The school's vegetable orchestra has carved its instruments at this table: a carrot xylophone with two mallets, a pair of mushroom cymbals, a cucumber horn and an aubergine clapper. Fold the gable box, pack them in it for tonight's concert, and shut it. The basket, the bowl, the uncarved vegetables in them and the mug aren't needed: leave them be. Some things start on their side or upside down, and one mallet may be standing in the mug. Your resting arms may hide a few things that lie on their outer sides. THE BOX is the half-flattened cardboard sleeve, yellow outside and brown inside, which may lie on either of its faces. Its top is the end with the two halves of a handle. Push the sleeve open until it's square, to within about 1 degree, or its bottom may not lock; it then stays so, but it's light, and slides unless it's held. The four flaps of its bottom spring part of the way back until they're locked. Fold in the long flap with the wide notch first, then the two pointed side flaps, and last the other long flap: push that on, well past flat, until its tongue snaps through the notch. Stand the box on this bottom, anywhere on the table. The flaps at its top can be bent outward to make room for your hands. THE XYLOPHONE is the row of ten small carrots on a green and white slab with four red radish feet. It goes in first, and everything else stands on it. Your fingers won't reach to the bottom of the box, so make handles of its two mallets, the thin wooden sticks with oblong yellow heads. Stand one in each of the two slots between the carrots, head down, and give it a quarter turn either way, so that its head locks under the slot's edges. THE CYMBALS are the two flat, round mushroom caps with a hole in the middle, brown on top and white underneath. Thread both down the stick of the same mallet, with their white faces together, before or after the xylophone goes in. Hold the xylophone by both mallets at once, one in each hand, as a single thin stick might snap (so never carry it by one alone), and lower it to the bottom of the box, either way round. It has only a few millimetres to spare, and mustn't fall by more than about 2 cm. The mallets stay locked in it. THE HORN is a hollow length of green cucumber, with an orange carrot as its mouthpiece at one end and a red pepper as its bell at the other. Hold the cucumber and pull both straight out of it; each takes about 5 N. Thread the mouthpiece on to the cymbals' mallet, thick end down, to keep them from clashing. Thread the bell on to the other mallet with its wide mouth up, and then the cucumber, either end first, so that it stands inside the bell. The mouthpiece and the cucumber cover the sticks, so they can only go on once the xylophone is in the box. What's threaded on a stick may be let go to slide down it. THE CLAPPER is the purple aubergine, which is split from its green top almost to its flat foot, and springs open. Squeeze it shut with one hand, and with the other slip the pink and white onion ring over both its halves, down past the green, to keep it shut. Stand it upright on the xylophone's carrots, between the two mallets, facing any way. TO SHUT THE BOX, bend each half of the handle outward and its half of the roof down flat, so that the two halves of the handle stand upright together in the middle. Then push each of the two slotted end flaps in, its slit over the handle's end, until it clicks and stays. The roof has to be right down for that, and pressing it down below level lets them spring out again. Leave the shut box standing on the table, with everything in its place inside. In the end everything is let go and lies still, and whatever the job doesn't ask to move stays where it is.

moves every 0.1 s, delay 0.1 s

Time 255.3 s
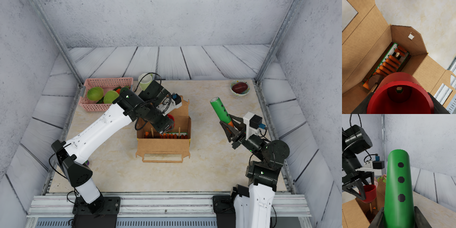C556 R544645341430488570571499570035 L494673353542588522557493418062

R498498496 L507517505500501506490
R498497497 L506512504501501505490
R498497498 L504513503501501505490
R499497499 L503515502500501504490
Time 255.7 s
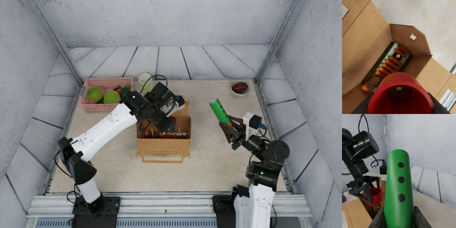C556 R543646341428489569569501572035 L496676354540589522557495418062

R500497499 L502516501500501504490
R500497499 L500517500499501505490
R500498499 L499517499499501505490
L499515499499501505490
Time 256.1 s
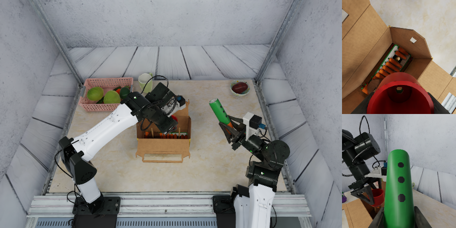C556 R543645340428489569569501572035 L497677355541588523556495418062

L498515498499501505490
L498514498499501506490
L497514498498501506490
L498512498498501505490
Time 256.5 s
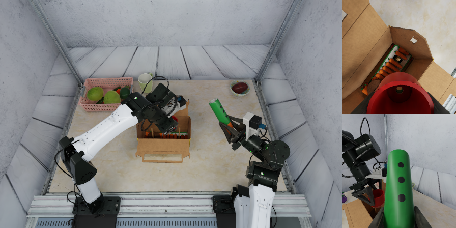C556 R543645340428488569569500572035 L497678355541588523556496417062

L497510498498500504490
L497508498498500503490
L497505497
L498502498
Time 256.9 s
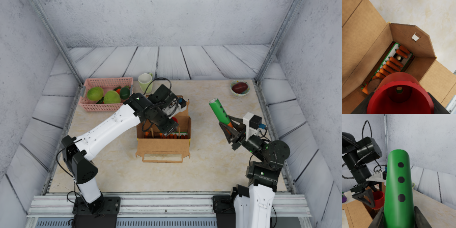C556 R543645340428489569569500572035 L497680355538590522556497417062

L499502499
hold
hold
hold
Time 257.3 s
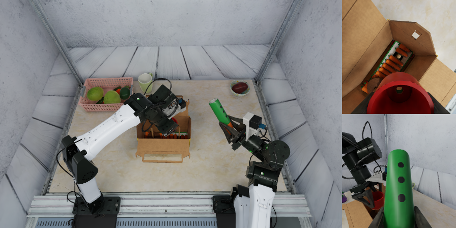C556 R543645340428489569569500572035 L497681354537590522556497417062

L508502505
L515504510
L521504514501500500490
L525499516
L524494516503499498490
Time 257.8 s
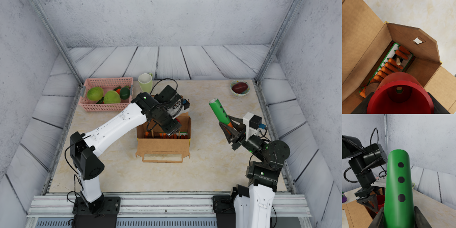C556 R543645340428489569569500572035 L501685357535592519555497417062

L523493517503499498490
L516493512503498498490
L508497507
L502499502
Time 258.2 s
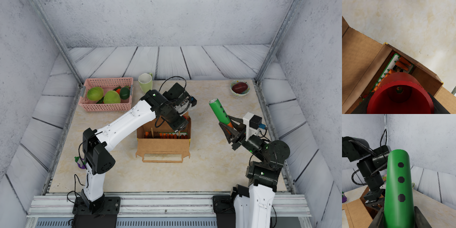C556 R543645340428489569569500572035 L507686361535591521555498416062

L501500502501498498490
L501503502501498498490
L503501503502498497490
L503500503503498496490
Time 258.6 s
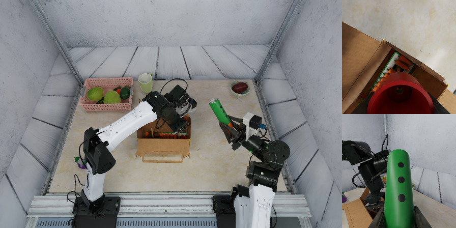C556 R543645340428488569569500572035 L507689361534592520555498416062

L503497503503498496490
L502495503503498496490
L502492503503498495490
L502493503504498495490
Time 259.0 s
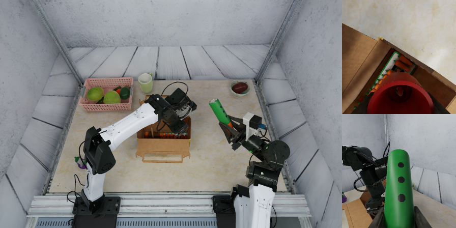C556 R543645340428488569569500572035 L507694361533593519555498416062

L502490503504498495490
L502485503504498495490
L502480503504498495490
L502480503504498495490
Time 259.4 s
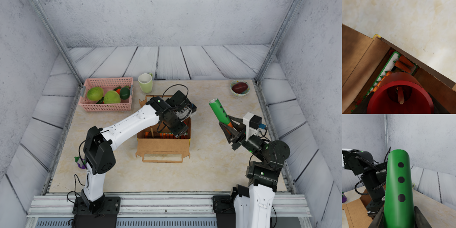C556 R543645340428488569569500572035 L507697361532593519555498416062

L502480503504499495490
L502479503504499495490
L502480502504499495490
L502484502503499495490
L502490502502499497490
L501497502
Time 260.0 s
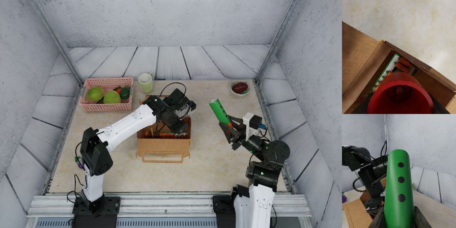C556 R543645340428488569569500572035 L507692361536591522556498417062

L501503501
L501503501
L501503501
L501503501
L500503501
L500504501
L500504500
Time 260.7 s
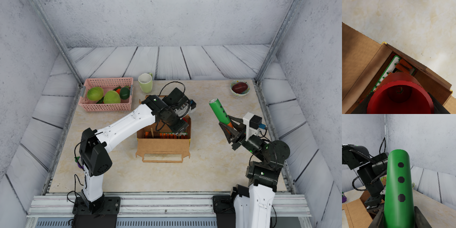C556 R543645340428488569569500572035 L508691361537590523556498417062

L500504500
L500504500
L500505500
L499504500
L499503500
hold
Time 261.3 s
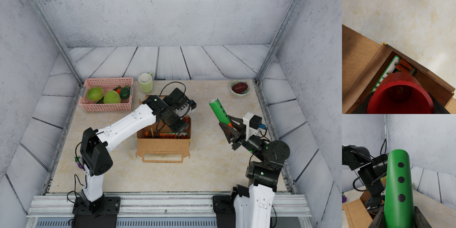C556 R543645340428488569569500572035 L508692362536590523556498417062

hold
hold
L499500499500500500514
L499501499500500500514
L499500499500500500512
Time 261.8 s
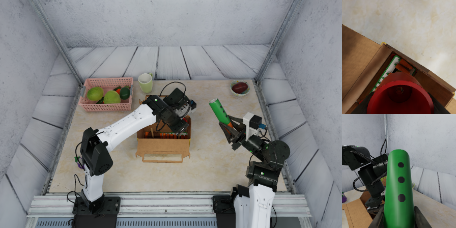C556 R543645340428488569569500572035 L508692362536590523556498417068

hold
hold
hold
hold
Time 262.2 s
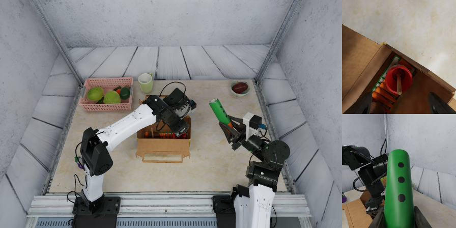C556 R543645340428488569569500572035 L508692362536590523556498417074

hold
L498486498
L496471497499500499500
L495457496
L491453493498499494484
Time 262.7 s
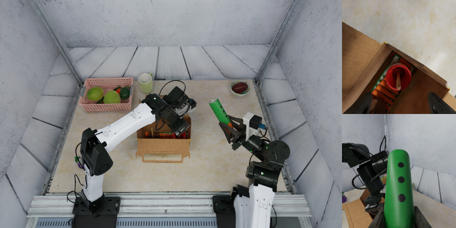C556 R543645340428488569569500572035 L508687361537590523556498417074

L484461487495499493484
L480472483492498492491
L477463482493497488500
L477456479494497484500
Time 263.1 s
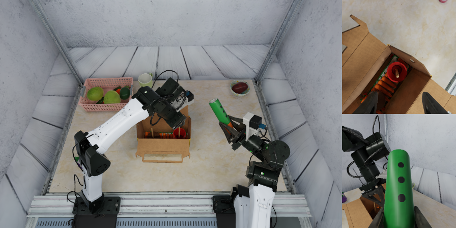C556 R543645340428488569569500572035 L505675360543587523557493418059

L478456478494498483500
L480458479494499482500
L481460480494500482500
L482462480494500482500
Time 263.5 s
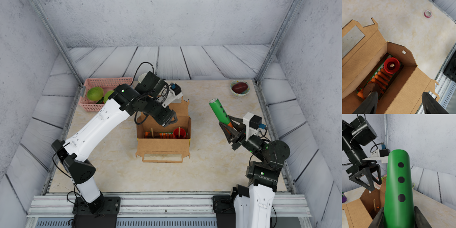C556 R543645340428488569569500572035 L498663356554581522558483420059

R486500499500496501490 L483459480495501481500
R471500497499491502490 L484457479496502481500
R461500496499488503490 L484456479496502481500
R475500500499494503490 L490469484497503486500
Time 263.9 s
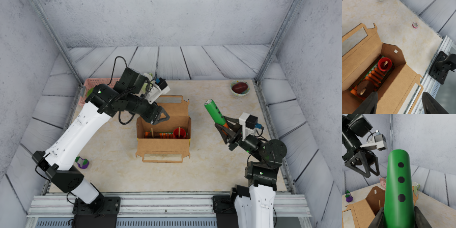C556 R539645339425488564565501576035 L491652351566572520555471422059

R478499503499497503490 L490470483497503486500
R474499504499496503490 L488468483497504486500
R464499500499492504490 L483462481497503484500
R476498502501496503490 L487468483498503487500
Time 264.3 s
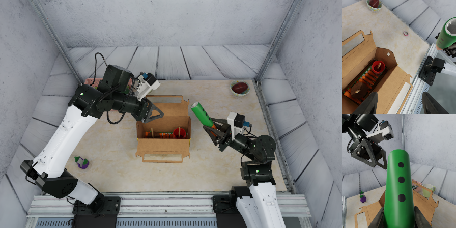C556 R526646337416487552552507585035 L486641348577561519550461423059

R478494502503497503490 L488464480499504486500
R474492500504496504490 L487460479500505485500
R463493497503491505490 L482454479500505483500
R474493498503494504490 L487462481501505487500
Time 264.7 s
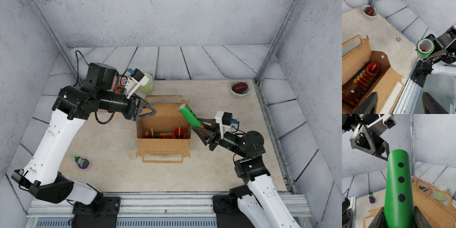C556 R516647337411487544543510590035 L481633345583552518545455423059

R475490499504495505490 L494473482501505491500
R471487496504493506490 L500486486500505495500
R465485492505490507490 L501493491499504497500
R475484494505493507490 L501493493499503497500
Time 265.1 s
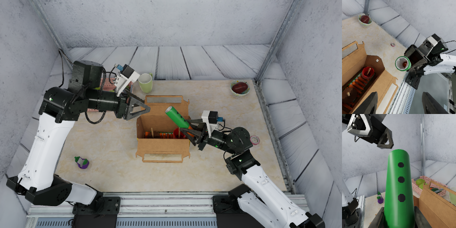C556 R507649337408487537536513592035 L478626342587545518540453422059

R481481496505495507490 L501493494500503497500
R485476494506496508490 L500494496500502497500
R483476492506495508490 L500495498
R485479494505495507490 L499497499
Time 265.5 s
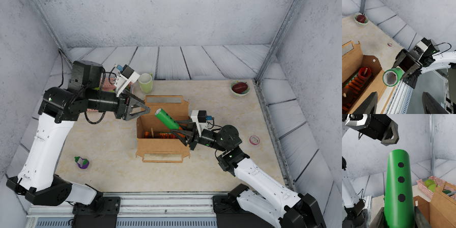C556 R498651337406486529527516595035 L478625340589544515538451421059

R488481495505496506490 L499497499
R490481495505497506490 L499498500
R491481494505497506490
R491482494505497505490
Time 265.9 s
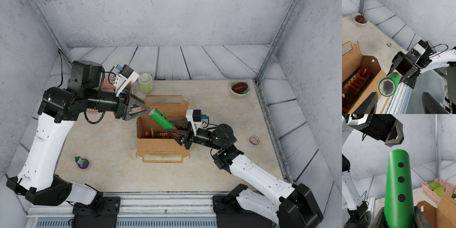C556 R493650336404483524522517596035 L478625340589543514537450422059

R491483495504497505490
R492483495504498505490
R495485495504498504490
R498485496504499504490
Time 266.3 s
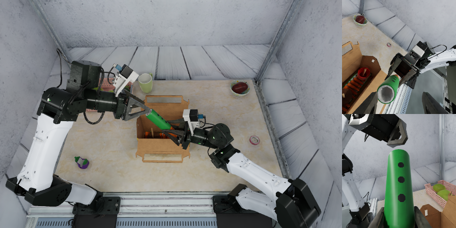C556 R491649336404482522519517597035 L478624340589543514537450421059

R499485496504500504490
R500485496504500504490
R500486496504500503490
R500488497503500503490
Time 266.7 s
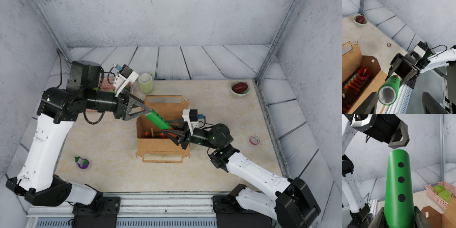C556 R490648336404481521518516597035 L478624340589543514537450421059

R500491498502500502490
R500495499
R500498499
hold
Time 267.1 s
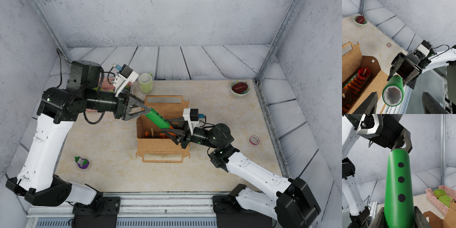C556 R490645335405478520518514597035 L478624340589543515537450421059

hold
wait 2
L503510501500499498500
L505517502500499496500
L505519501500500495500
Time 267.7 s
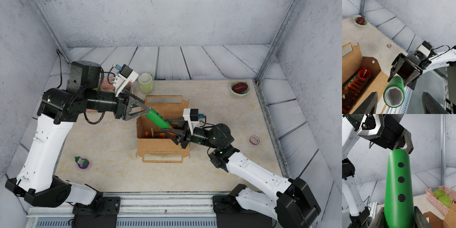C556 R490645335405478520518514597035 L478624340589542515537451421059

L509513501501500496500
L512508501501501496500
L512509500
L509508500
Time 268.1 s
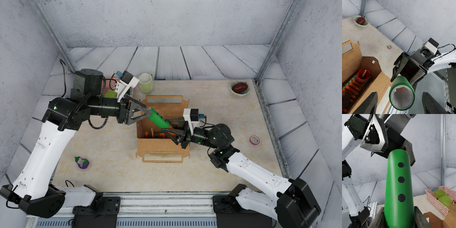C556 R490645335405477520518514597035 L479630340591539517536449422059

L508509500
L508510499
L508512498
L508513498
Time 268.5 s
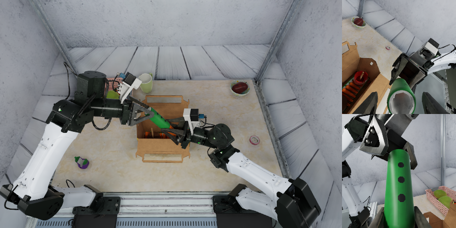C556 R490645335405478520518514597035 L481631340591537516535448422059

L507512499
L506510499
L504507500
L503506500500500501460
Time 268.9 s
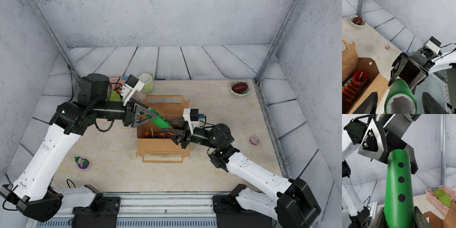C556 R490645335405478520518514597035 L483633340591537516535448422059

L502507499500500501460
L502508499499500502461
L502508499499500502467
L502507499499500502467
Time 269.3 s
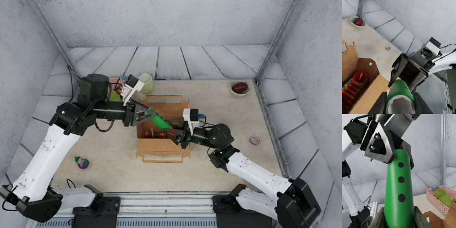C556 R490645335405478520517514597035 L483633340592537516535449422034

L502507500499500502467
L502507500
L502507501
L502507501
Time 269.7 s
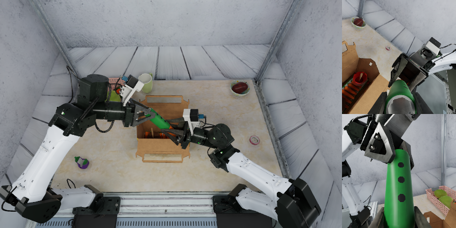C556 R490645335404478520517513598035 L483633339591537517535449421034

L502507501
L502507500
L502507500
L502507500
L502506500
L502506500
L502506500
L502506500
L502506500
L502506500
R501500501500500501526 L502503500499500501490
R501500501500500501526 L501500499499499500490
R501500501500500500523
R499504499 L498494501
R507514495499500500500 L496492502497499491490
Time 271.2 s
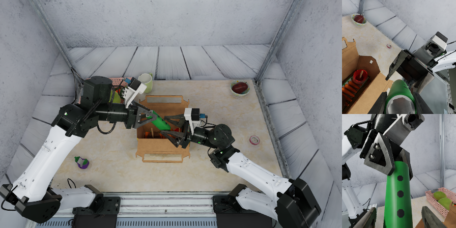C556 R491644335405476521518514597059 L484635339590539517537449422034

R516522490499501503500 L495493502495499485490
R523523487498502506500 L494491500494500479490
R527513488499503509500 L494479499496501474490
R528498489501504512500 L496469498498502471490
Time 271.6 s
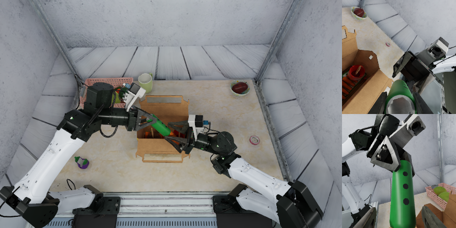C556 R495651333406475523519518597059 L483643340592535516536439429034

R527493490501505512500 L497466497499502469490
R525491491501505512500 L496467498499502470490
R523490492500506511500 L495467498500502470490
R519489495499506510500 L495465498501502470490
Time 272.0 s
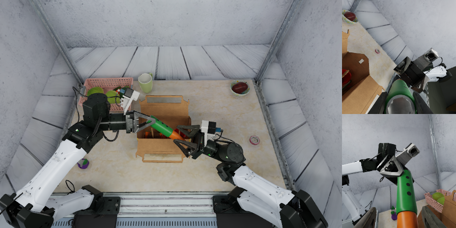C556 R503649329411463527522519596059 L483645341597515516522426437034

R517489496499507510500 L494464497501502470490
R514488498499507509500 L493464495501502471490
R511490500498507508500 L491463495502501471490
R506495501498505505500 L491462494505501478490
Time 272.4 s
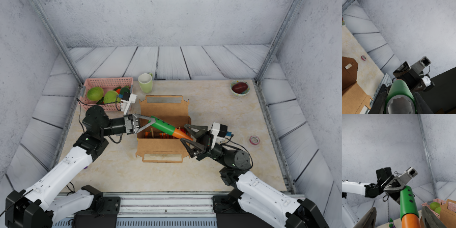C556 R509643328419452533526520594059 L483647342598495517505417445034

R503496502498505504500 L492465495504500479490
R502497502498505503500 L492469497503499480490
R501495501499504504500 L492477499501498481490
R501497501500504502500 L493479500502499486490
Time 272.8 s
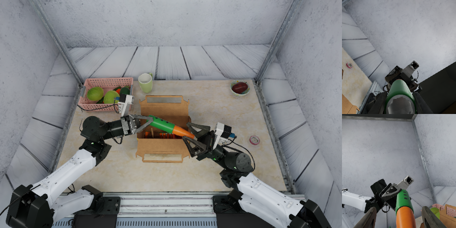C556 R510641328423448537529523593059 L482643341597480517492416446034

R500496501500504501500 L493476500503498486490
R500494500501504501500 L493476499503498486490
R499493501502504502500 L493481499501498486490
R499491501502504502500 L493484501500498486490
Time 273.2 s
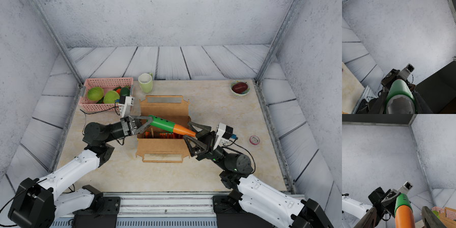C556 R511639327427445540531526592059 L482643341594470518483416448034

R499491500503504502500 L493483501501497487490
R499492500503503500500 L493482501502497490490
R498496500502502499500 L492480500504498492490
R498498500 L492481501504498494490
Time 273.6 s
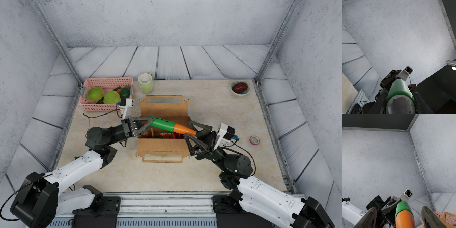C556 R511636327430441541532526591059 L483643340591464519477416451034

R497499500 L493484501503498495490
R497499499 L494486502503498496490
R497500499 L495488502502498497490
R497501499 L496489501502499498490
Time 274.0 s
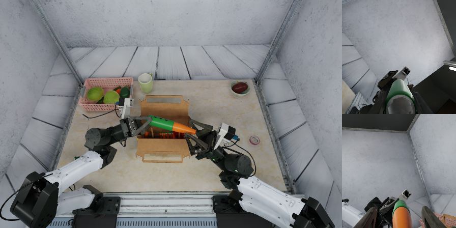C556 R512635327431441542533525591059 L482642340590461519475417450034

R497503500 L497491501
R498502500 L497492501
R498501500 L498493500
L499496499
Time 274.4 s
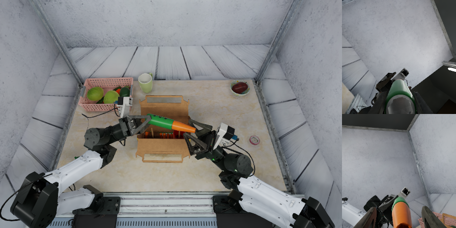C556 R511636328430442542534525591059 L481640341589460519474418449034

L500498499
hold
hold
hold
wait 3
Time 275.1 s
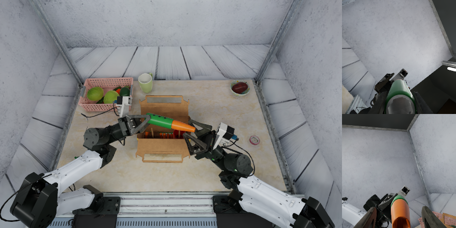C556 R511636328430442542534524591059 L481639340589459519474419448034

R493502502501500500487
R486505505502500501487
R482505506502500501492
R485501505502500502500
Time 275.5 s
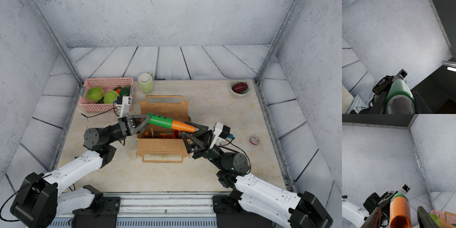C556 R508637328429443541533524591047 L481639340589459519474419448034

R491492502503502504500
R495485500505502506500
R498488500504503505500
R502493501502503503500
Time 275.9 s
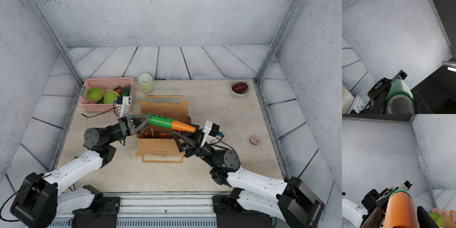C556 R501640331427445540531524592047 L481639341589459519474418448034

R505494500502503503500
R506494500502502503500
R506494499502502503460
R505495500501502503460
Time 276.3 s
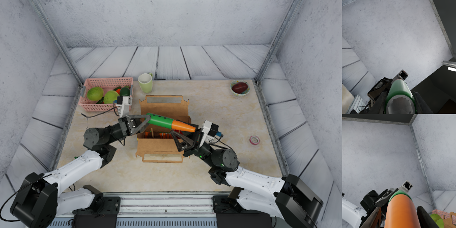C556 R500639331428444540532524592038 L481639340589459519474419448034

R504496500501501502471
R503497499501501502471
R503497499501501502471
R508497497 L497501501
